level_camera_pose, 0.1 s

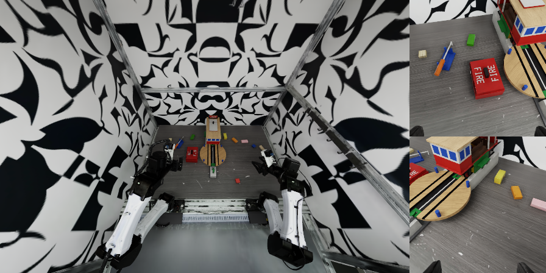R 335 664 334, -48 46 75, 84 0 54, 60. L -170 601 324, 19 57 80, 97 -1 -22, 90. Camera 904, 1 78 62, 100 -1 0
R584666333452546575584500554060 L458650331519557580597499478090

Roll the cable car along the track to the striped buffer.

R584666333452546574584500554061 L454649325522560577596499473091
